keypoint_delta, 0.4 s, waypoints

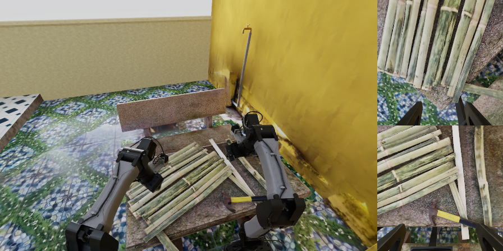R 224 592 585, -13 88 45, 96 0 27, 92. L -150 652 468, 14 95 26, 81 4 -58, 57. Camera 901, 0 59 81, 100 0 0

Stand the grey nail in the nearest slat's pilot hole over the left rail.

L569530523489502478532501496
